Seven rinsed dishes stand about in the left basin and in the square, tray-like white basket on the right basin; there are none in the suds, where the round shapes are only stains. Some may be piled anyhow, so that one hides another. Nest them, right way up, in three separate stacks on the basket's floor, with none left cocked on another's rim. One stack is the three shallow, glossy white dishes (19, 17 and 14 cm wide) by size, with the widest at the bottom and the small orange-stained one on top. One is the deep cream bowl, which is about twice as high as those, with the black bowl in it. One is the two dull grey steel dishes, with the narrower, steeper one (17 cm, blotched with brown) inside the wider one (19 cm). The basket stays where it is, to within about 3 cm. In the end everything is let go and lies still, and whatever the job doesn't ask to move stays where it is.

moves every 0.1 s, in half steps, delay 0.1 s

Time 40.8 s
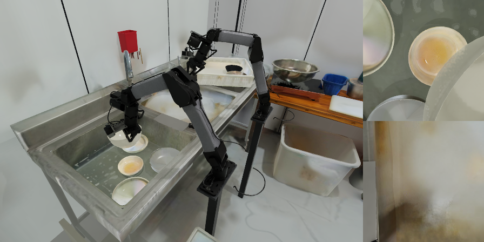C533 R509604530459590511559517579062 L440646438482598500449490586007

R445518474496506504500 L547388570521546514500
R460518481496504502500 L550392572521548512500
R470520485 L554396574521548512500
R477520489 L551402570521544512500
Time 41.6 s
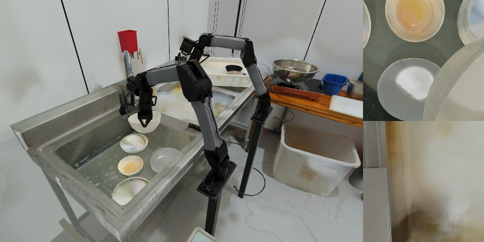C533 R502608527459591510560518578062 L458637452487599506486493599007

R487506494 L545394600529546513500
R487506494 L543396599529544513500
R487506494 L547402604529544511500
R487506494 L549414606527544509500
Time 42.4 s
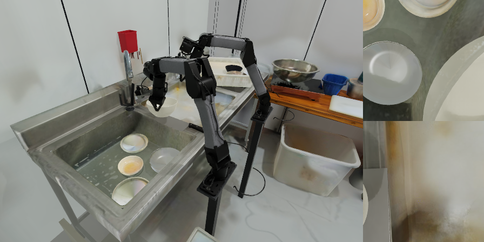C533 R502609527459591510560519578062 L472628472488598514520488597007

R488504497 L546452596520534500500
R492498499 L541448587522530500500
R494494499 L538450577522526500500
R494494499 L533450566522522500500
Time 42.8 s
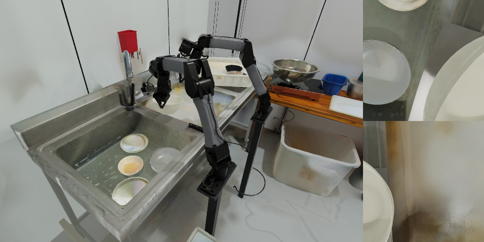C533 R501610526459591510560518578062 L478628482491598515531489594007

R494494501 L529452564522520500500
R494494501 L527454563522518500500
R494494499 L528452559522518500500
R496494500 L523450551524516501500
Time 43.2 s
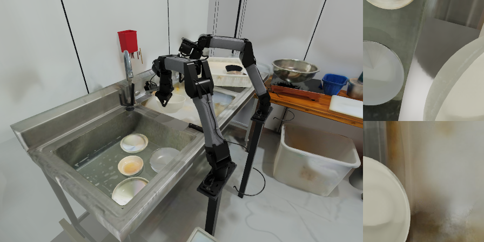C533 R501610526459591510560519578062 L480629486491599515535489593007

R496496500 L519454544524514501500
R496496500 L515458542524512501500
R496496500 L515464544524510499500
R496496500 L517468546524510499500
R496496500 L517472548524510499500
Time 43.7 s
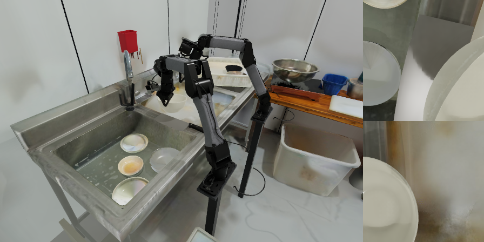C533 R501610526459591510560519578062 L481629487492599515536489593007

R496496500 L515470546524510501500
R496496500 L513470546524510501500
R496496500 L513468542522510498500
R496496502 L511466542524508499500
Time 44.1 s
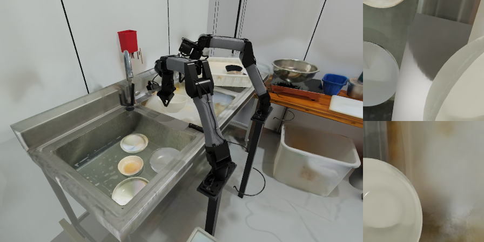C533 R501609526459591510560519578062 L482630487492599515537489592007

R498498502 L511466542524508501500
L509462541524508501500
L509462541524508501500
L509462541524508501500
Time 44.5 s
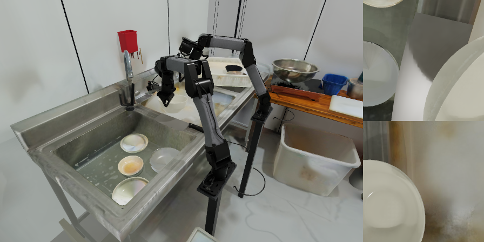C533 R500609526458590510560520578062 L482630487492599515537489592007

L511462542524508501500
L511462542524508501500
L509462541524508501500
L510462539524508501500
L510462539524508501500
R500500500 L500500500500500500500
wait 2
L505486507506502499500
R500496500 L507472513512502499500
R502496500 L507460525518504500500
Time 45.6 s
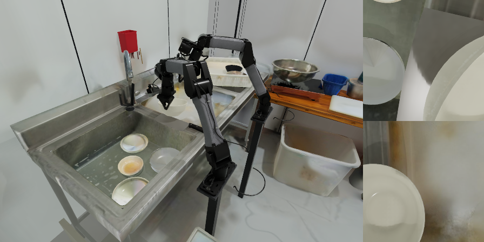C533 R500609526458590510560520578062 L482634486492599510537494593007

L513442544530508499500
L514432554536510500500
L512432552536510502500
L511434549534510502500
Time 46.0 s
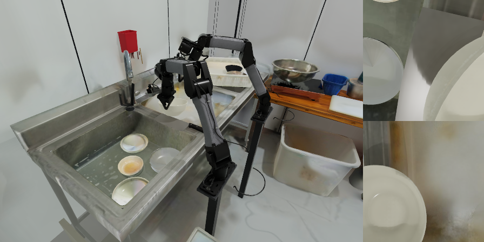C533 R500609526457590510560520578062 L482634487493599511537492593007

L509434545532508504500
L509434541530508503500
L510434539530508503500
L510434539530508503500
L510434539530508503500
L510434539530508503500
L510436539528508503500
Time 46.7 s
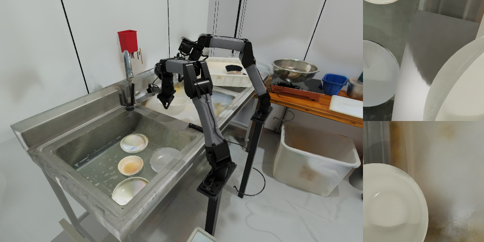C533 R500609526458590510560519578062 L482634488494599513537490592007

L510436535526508503500
L507442527522506504500
L504448523520506504500
L500452520518504504500
